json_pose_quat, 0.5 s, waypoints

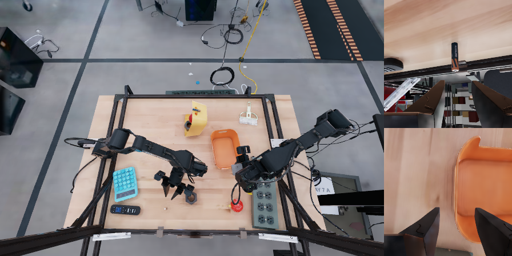R -96 -198 125, 17 28 -94, 97 13 21, 34. L -215 113 79, -71 32 -63, -42 -91 1, 25. Camera -254 1 924, 41 1 -91, 1 -100 -1
{"right": {"position": [-0.096, -0.198, 0.125], "rotation": [0.028, -0.640, -0.750, -0.165], "gripper": 0.034}, "left": {"position": [-0.215, 0.113, 0.079], "rotation": [0.086, -0.881, 0.195, 0.422], "gripper": 0.025}}

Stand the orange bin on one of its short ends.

{"right": {"position": [-0.083, -0.174, 0.058], "rotation": [0.024, -0.647, -0.744, -0.167]}, "left": {"position": [-0.263, 0.135, 0.041], "rotation": [0.090, -0.879, 0.192, 0.427], "gripper": 0.024}}
